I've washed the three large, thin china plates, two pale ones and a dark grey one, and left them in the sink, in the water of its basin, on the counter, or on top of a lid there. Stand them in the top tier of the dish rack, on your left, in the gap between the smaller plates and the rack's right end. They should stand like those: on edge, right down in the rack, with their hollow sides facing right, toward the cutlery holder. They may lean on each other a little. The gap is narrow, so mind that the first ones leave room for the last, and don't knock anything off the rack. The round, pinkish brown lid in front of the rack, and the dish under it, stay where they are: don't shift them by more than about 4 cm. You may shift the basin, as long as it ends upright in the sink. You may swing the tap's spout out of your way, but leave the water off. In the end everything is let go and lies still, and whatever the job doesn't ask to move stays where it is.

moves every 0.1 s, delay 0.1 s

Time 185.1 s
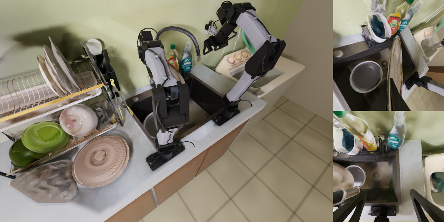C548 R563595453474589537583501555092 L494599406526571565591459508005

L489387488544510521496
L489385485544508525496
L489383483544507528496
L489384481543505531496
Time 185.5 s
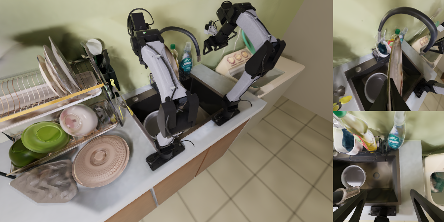C548 R563595453474589537583501555092 L485576403514555582597476499005

L488387479541503534496
L489392478538501535496
L489393477537499536496
L493403479533499533496
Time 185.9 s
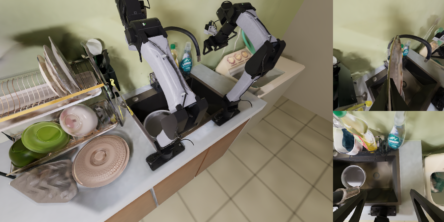C548 R563595453474589537583501555092 L476556397499539592600500501005

L496412480529499530496
L502427483524501525496
L505438487520502520496
L509446491518504517496
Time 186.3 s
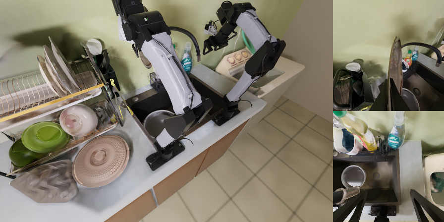C548 R563595453474589537583501555092 L470546393487529595599515509005

L512449493518505516496
L513452494517505515496
L512453495517505514496
L512453495517505514496
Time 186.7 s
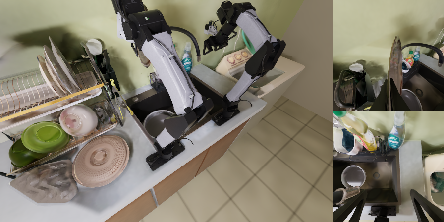C548 R563595453474589537583501555092 L470544392486528595598517510005

L512453495517505514496
L511454495517505514496
L509456495516503513496
L507462496514502512496
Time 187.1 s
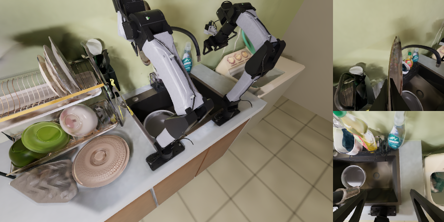C548 R563595453474589537583501555092 L472541392488523597598519507005

L503471499511501509496
L498481502507500506496
L495490505504499503496
L494495505
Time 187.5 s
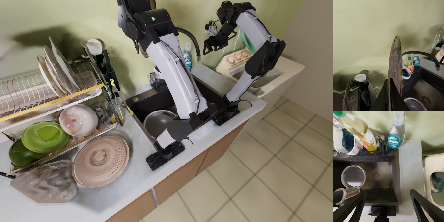C548 R563595453474589537583501555092 L475533390489513599596526507005

L493499505
L494502504
L495503503
L496504502
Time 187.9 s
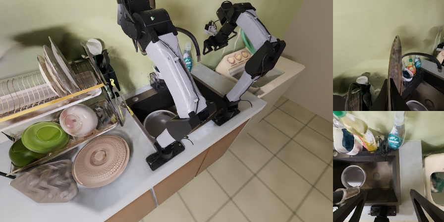C548 R563595453474589537583501555092 L474531391489511599596528507005

L497503500
L498502500
L498502500
L498503500
L498502500
L499502500
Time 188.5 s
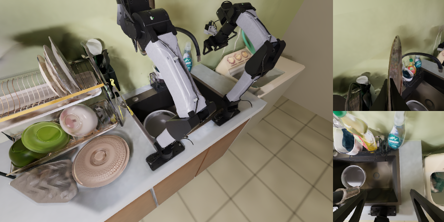C548 R563595453474589537583501555092 L473532391489511599596528508005

L499502500
L500502500
L500502500
L500502500
L500502500
L500502500
L498495500501499505496
L495487500503498510496
L488468498508494519496
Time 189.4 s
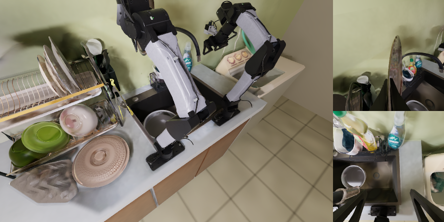C548 R563595453474589537583501555092 L473532391488511599595528509005

L482448496513491527496
L474428486518483532496
L469416478522478534496
L463424469519471531496
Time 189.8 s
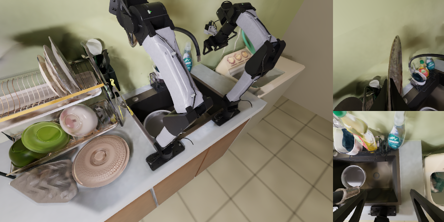C548 R563595453474589537583501555092 L467521391478501598588544520005

L457436463515467527496
L449458458509462518496
L441474454505459511496
L441493455503462502496
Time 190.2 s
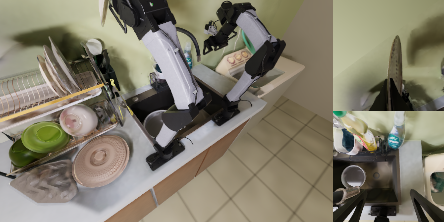C548 R563595453474589537583501555092 L454506381452482586566556549005

L443504457502466495496
L452514466503475490496
L458523476503482486496
L463531485504489482496
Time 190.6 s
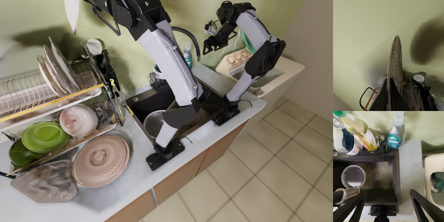C548 R563595453474589537583501555092 L437507369426484565549553569005

L463538491505492479496
L464543495505495478496
L465546499504498478496
L468546502504501479496
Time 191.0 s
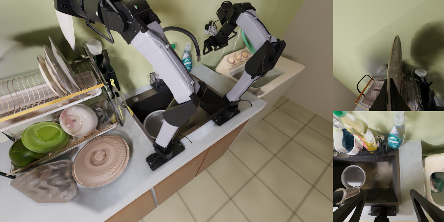C548 R563595453474589537583501555092 L426518365418497558551541575005

L471544506505504480496
L475540508506506482496
L477535509506506485496
L483526507504505489496
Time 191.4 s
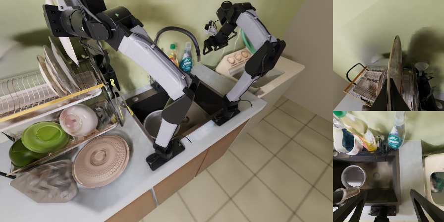C548 R563595453474589537583501555092 L415533365418512556557527578005

L488518506503504493496
L495507505502504497496
L500502504502504499496
L501499504502504500496
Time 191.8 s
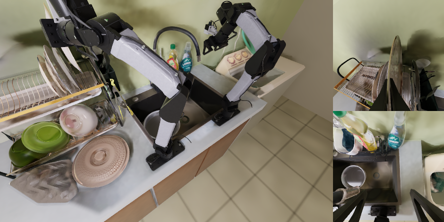C548 R563595453474589537583501555092 L411539365420519556559521578005

L501499503502503500496
L501499503502503500496
L501499503502503501496
L501499503502503501496
